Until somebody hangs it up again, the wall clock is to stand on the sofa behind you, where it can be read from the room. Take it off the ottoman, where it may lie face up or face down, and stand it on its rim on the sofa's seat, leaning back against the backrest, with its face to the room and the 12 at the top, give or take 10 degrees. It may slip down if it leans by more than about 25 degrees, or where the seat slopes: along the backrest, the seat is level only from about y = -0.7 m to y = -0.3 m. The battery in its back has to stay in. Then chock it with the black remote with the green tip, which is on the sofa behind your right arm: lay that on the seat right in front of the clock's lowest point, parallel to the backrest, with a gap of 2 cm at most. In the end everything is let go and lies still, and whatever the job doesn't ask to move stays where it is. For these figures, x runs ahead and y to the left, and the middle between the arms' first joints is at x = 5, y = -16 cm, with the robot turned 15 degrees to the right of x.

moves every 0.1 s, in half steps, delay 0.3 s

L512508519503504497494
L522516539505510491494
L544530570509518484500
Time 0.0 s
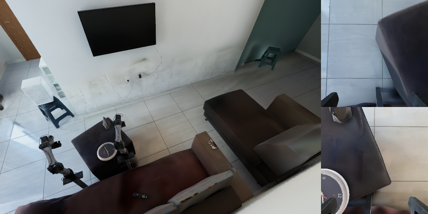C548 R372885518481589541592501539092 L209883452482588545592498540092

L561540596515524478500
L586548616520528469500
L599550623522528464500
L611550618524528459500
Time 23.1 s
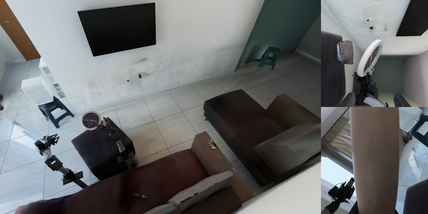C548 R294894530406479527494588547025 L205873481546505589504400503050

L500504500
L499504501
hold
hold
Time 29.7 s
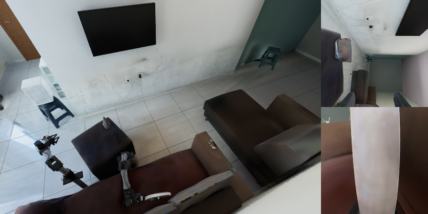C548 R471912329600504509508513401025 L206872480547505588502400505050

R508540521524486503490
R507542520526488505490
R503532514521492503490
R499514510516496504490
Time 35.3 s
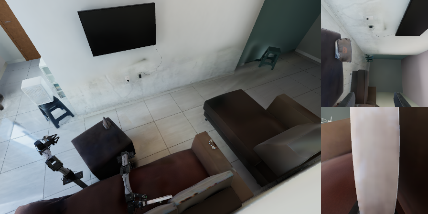C548 R474920324599505516515522404025 L206872480547505588502400505050

R510564495507500504490
R511566497507500504490
R511568497507500504490
R510572495507500504490
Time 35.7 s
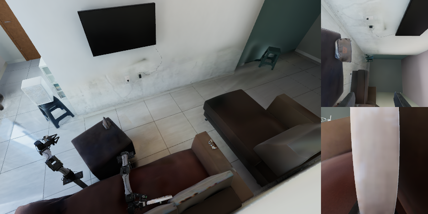C548 R474922323599505516515522404025 L206872480547505588502400505050

R510576495507502504490
R510578495507502504490
R511574497509502505490
R510574498512502505490
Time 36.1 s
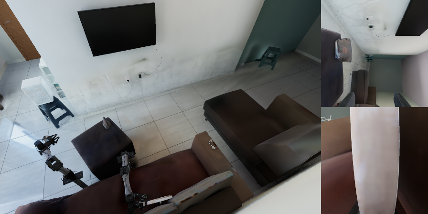C548 R475923323599505517515521404025 L206872480547505588502400505050

R510572498513502506490
R510572498513502506490
R510572498513502506490
R510572498513502506490
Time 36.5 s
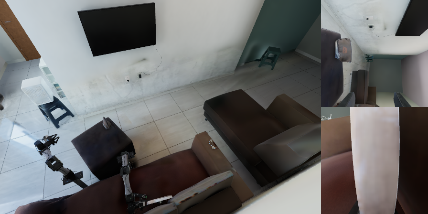C548 R475923323599504516515519403025 L206872480547505588502400505050

R508566497513502506490
R500500500500500500490
R500500500
hold
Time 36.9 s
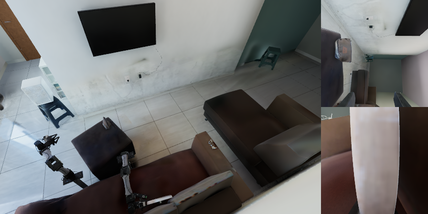C548 R475925324598504517516520403025 L206872480547505588502400505050

hold
R500502500500500500540
R500502500501500501540
R500502500500500500537
R499502499500502500508
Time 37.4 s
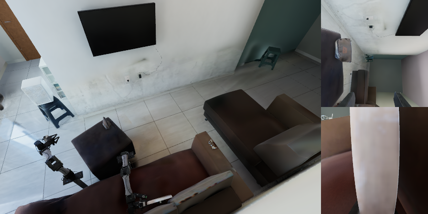C548 R475925323598504518517520403029 L206872480547505588502400505050

hold
hold
hold
R499496499
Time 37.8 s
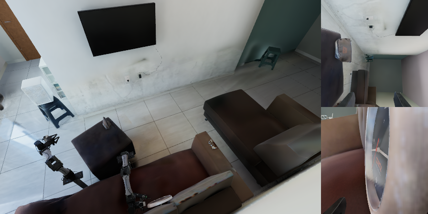C548 R475925324598504518517519403069 L206872480547505588502400505050

R490488493
R483480489501504501500
R464468480500510500500
R449460473497512500500
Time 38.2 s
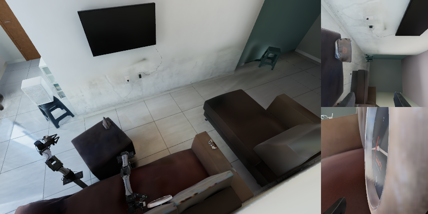C548 R475926324598504518517520403069 L206872480547505588502400505050

R428454464496518499500
R412444457493520499500
R408442476489524503500
R414434497482524505500
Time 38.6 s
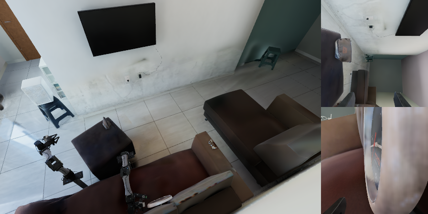C548 R473928323599504516515523404069 L206872480547505588502400505050

R423438527475524510500
R434442543467522513500
R436454547463522517500
R431464543463522520500
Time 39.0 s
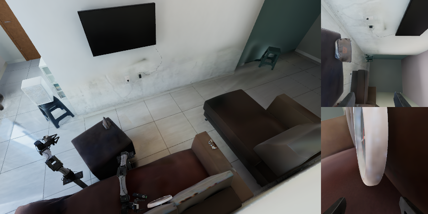C548 R459929320600506505503525403069 L206872480547505588502400505050

R427476541463522523485
R424482542466520526485
R427484547467518527491
R430486550467514530500
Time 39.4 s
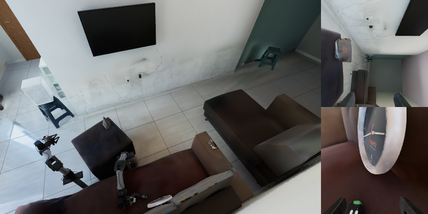C548 R450927328599514494492514401066 L206872480547505588502400505050

R433488555470510532500
R435492557472508534500
R440496556476504532500
R445500558480502531500
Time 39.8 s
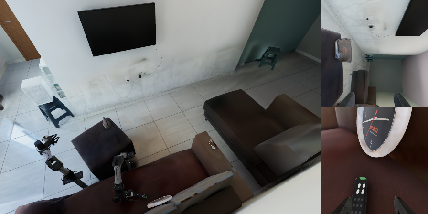C548 R439929336595525483482502402055 L206872480547505588502400505050

R453500549483500528500
R458498546486500525500
R469490537488498519500
R476486529491498513500
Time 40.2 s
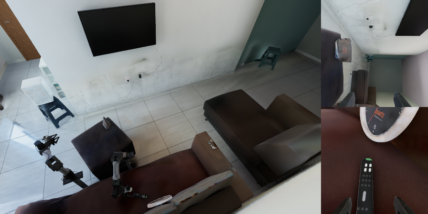C548 R431932344590537477480489403055 L206872480547505588502400505050

R482480519492498509500
R485478516493498505500
R488474513
R489472512
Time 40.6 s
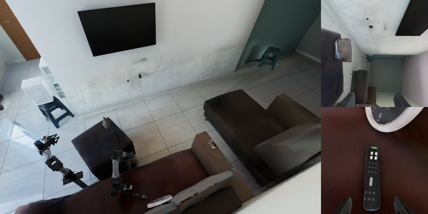C548 R428934348586545476482483403055 L206872480547505588502400505050

R492472512
R492472512
R492474509
R495484506
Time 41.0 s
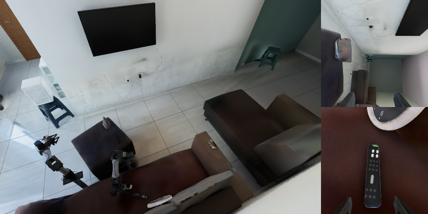C548 R427934348586545476483482403055 L206872480547505588502400505050

R499496504
hold
hold
hold
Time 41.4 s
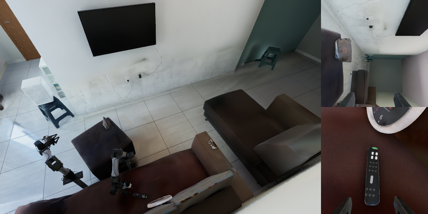C548 R426931349586545475483480404055 L206872480547505588502400505050

R514514494501500496500
R525528488501500493500
R532542483500498492500
R537554477501498490500
R532548480501498490500
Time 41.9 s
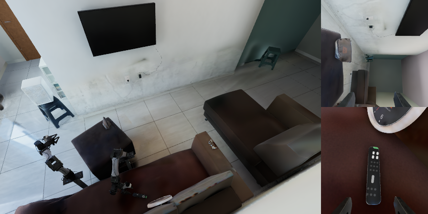C548 R426932349586545475482481404055 L206872480547505588502400505050

R526550483502498491500
R522544482500498492500
R522544479498498493500
R521540486501496493500
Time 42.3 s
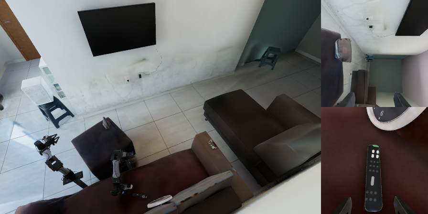C548 R429937348586544475482481404055 L206872480547505588502400505050

R519536491501496493500
R517534494501496493500
R517534494503496494500
R517538496504496493500
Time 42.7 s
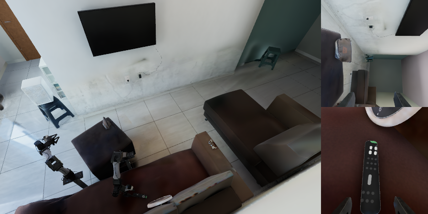C548 R429941346586543474481479404055 L206872480547505588502400505050

R517538496504496493500
R518538495504496493500
R518532498504496493500
R517526499504496493500
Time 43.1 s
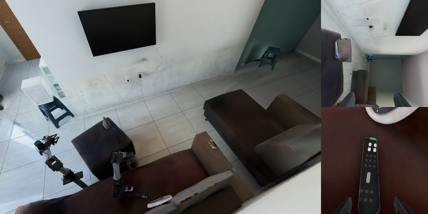C548 R430943345586543473481479404055 L206872480547505588502400505050

R518520501504496493500
R517520502504496493500
R517520502504496493500
R517520502505496494494
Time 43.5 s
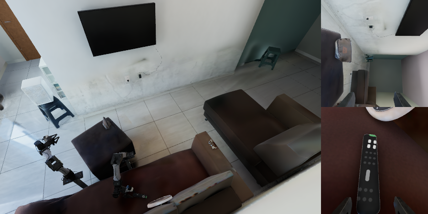C548 R430945344586543473481479404055 L206872480546505588502400505050

R514518502504498496494
R509510502503498497488
R503502500500500497488
R499500499499500499488
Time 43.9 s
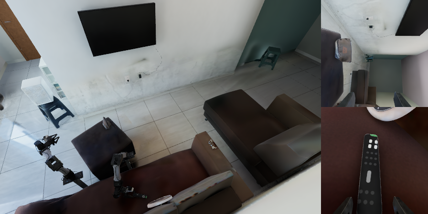C548 R431948344587542475482481404050 L206872480547505588502400505050

R499500499500500500488
R499502501501500501488
R497502500501500501488
R499502501501500501488
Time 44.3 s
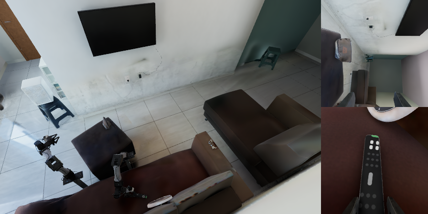C548 R432947344588540475482480404034 L206872480546505588502400505050

R499502501501500501494
R499502501501500501494
R497502500501500501494
R499502501501500501504
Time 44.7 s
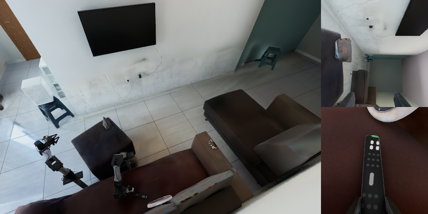C548 R432947344588540475482480404030 L206872480546505588502400505050

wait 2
R505480494
R512458490500496503500
R527444482499490504500
R540432474496482504500
R554438468490474505500
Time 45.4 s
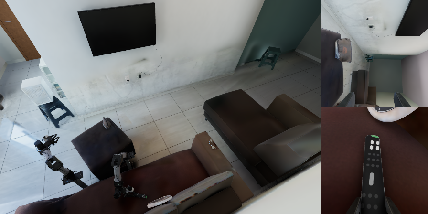C548 R432947345588541476482482403030 L206872480546505588502400505050

R558460472492470506500
R563484482496468504500
R563492490497466503500
R565486491496468502500
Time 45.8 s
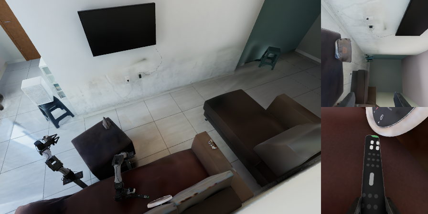C548 R438938339589542483491479403030 L206872480546505588502400505050

R565476489494468500500
R566476490496470499500
R568482491499470499500
R568494503501472499500
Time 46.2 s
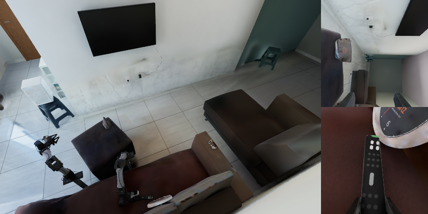C548 R448938334590544496508476403030 L206872480546505588502400505050

R569504514503474497500
R563508523506478497500
R555506523504484496500
R548500519501488496500
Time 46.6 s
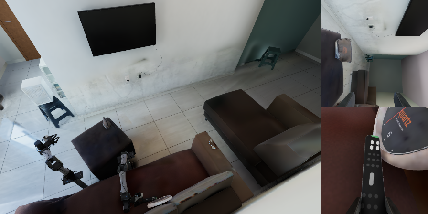C548 R459938330589546507522472407030 L206872480546505588502400505050

R530492514500492494500
R526488505498494493500
R524488503498496493500
R524490503500496494500
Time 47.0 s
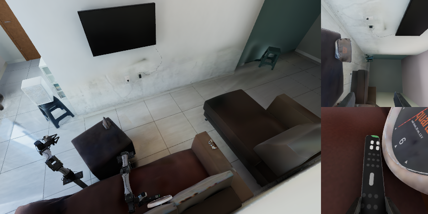C548 R467942333587546515530474408030 L206872480546505588502400505050

R527492506500496494500
R530492506500496494500
R529492504500498494500
R528492502500498494500
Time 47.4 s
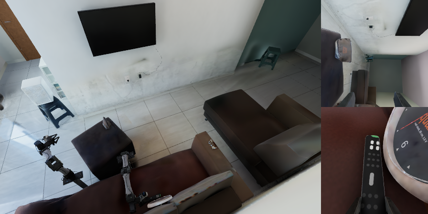C548 R469942333587546516531473409030 L206872480546505588502400505050

R522490496500500494500
R515490495500500494500
R512486492498500493500
R511484491495500493500
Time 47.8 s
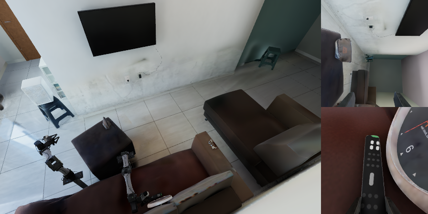C548 R472943335587546518533474409030 L206872480546505588502400505050

R511486494497500494500
R511486494497500494500
R511486494497500494500
R508488497497500494500
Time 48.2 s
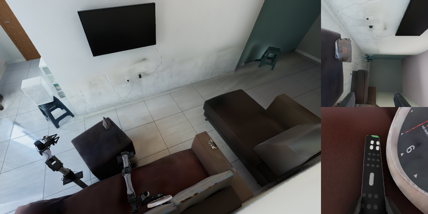C548 R473943335587546519533475409030 L206872480546505588502400505050

R507492498
R503496500
hold
hold
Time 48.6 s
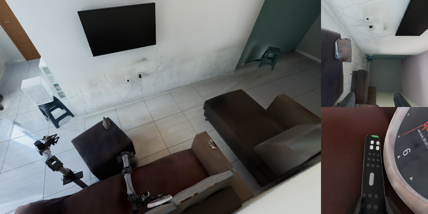C548 R474942334588545518532473409030 L206872480546505588502400505050

hold
hold
R497502503
hold
R499496501
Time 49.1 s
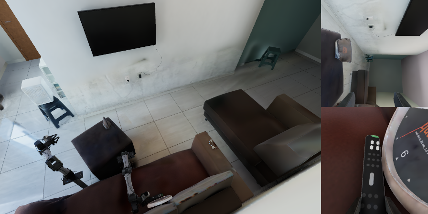C548 R474942333588544518532472409030 L206872480546505588502400505050

R500494500
R500492500
R500490497
R499492499
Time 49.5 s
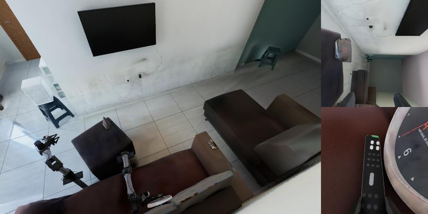C548 R474943334588544518532474409030 L206872480546505588502400505050

R500492500
R500492497
R499492499
R500490497
R500490497
R503496497
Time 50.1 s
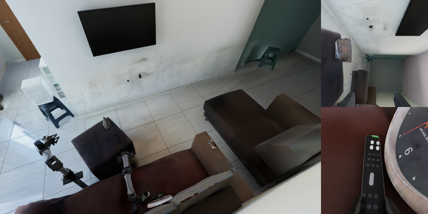C548 R474943334588544518532474409030 L206872480546505588502400505050

R505500494
R507504493
R507510495499498499500
R507516495
R507524495
R504536501
R506538503506498503500
R504540504506498503500
R504542504506498503500
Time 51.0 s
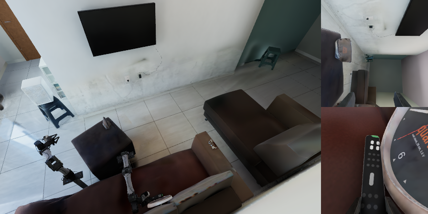C548 R475940333588544517532470410030 L206872480546505588502400505050

R502544507509498502500
R500544506509498502500
R502540504509498502500
R500524506506498503500
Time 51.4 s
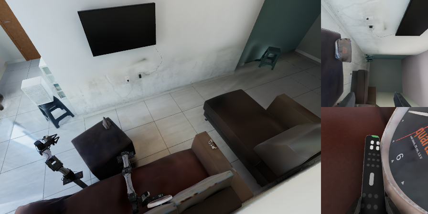C548 R475940332588544516532469410030 L206872480546505588502400505050

R500514506
R499514507
R499514507
R499514507
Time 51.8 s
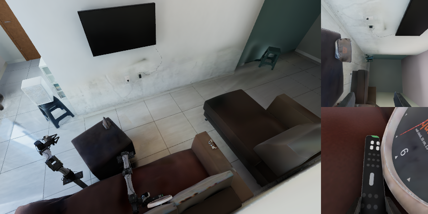C548 R475943332589543518532471410030 L206872480546505588502400505050

R499514504
R500514506
R499514504
R499514504
R499512501
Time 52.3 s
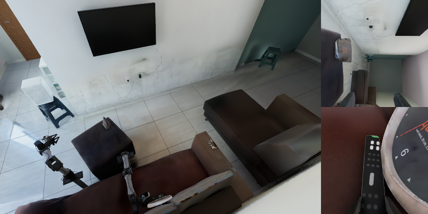C548 R475943332589543518533470410030 L206872480546505588502400505050

R499512501
R499512501
R499512501
R499512501
R499512501503502503514
R499512501503502503509
R499508501501502501505
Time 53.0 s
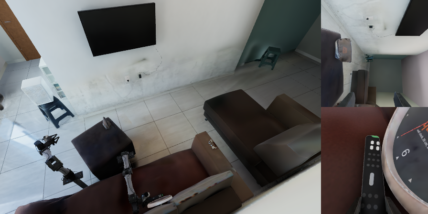C548 R475943333589543519533471410030 L206872480546505588502400505050

R497494492
R494494489493502502500
R494492483490502502500
R494492483489502503500
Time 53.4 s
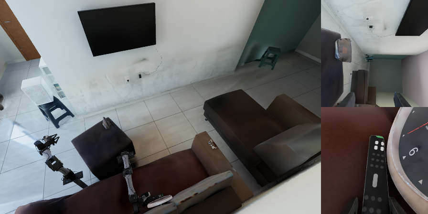C548 R476946335589541522534476409039 L206872480546505588502400505050

R478476474485506502500
R462460468482508499500
R449446467483510498500
R440432467482512499500
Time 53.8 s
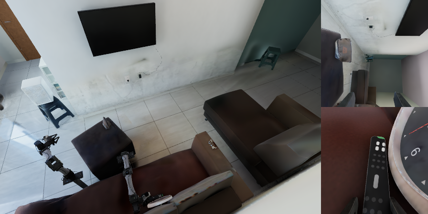C548 R476946335588542522534477409039 L206872480546505588502400505050

R431416466479514497500
R431402469476514497500
R438388476474516493521
R445372483470516489521
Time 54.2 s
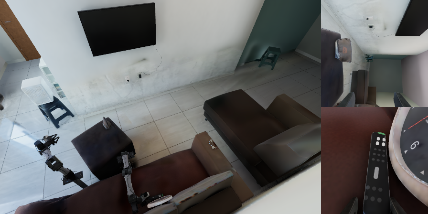C548 R470946335588544520531480407039 L206872480546505588502400505050

R467374483470510486512
R485378475470506483500
R496396472472504483500
R498410479479504484500
